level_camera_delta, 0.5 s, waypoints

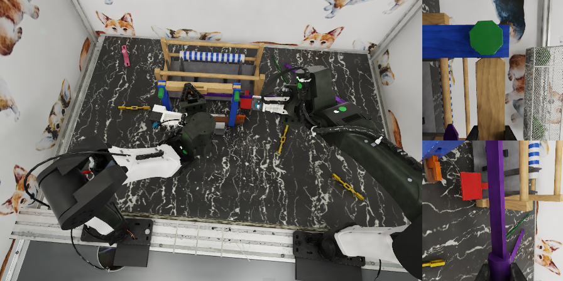R 199 617 399, -22 71 67, 5 -68 74, 16. L -60 589 413, -23 3 97, 0 -100 3, 20. Camera 801, 1 92 40, 100 -1 0

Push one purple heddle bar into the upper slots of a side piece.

R493500504500497500484 L500500500501499499480
